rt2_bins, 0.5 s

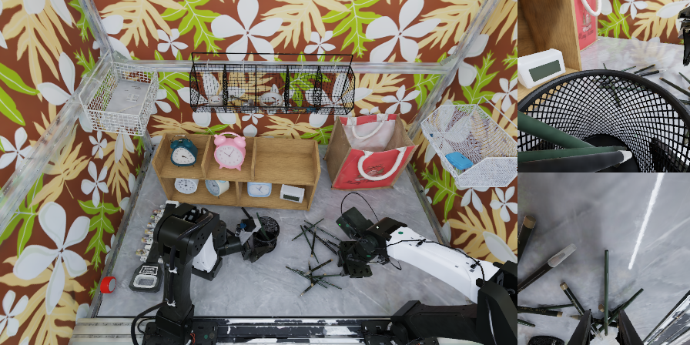R 167 -169 55, -1 18 -98, -99 -11 -1, 24. L 282 66 46, 34 -92 -19, -94 -35 1, 83. Camera -124 97 872, 64 -1 -77, 0 -100 1

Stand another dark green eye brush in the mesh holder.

0 128 128 118 128 128 128 192 128 128 128 128 128 128 44
